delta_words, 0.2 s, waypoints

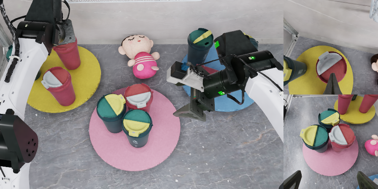R 82 633 362, -74 67 7, 10 1 99, 93. L -273 640 607, -16 71 68, 98 1 22, 0. Camera 866, -2 86 51, 100 2 0

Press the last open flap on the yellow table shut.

R right 0 tipaway 0 open 1 L right 1 up 10 away 7 tipaway 2 cw 1 tipright 1
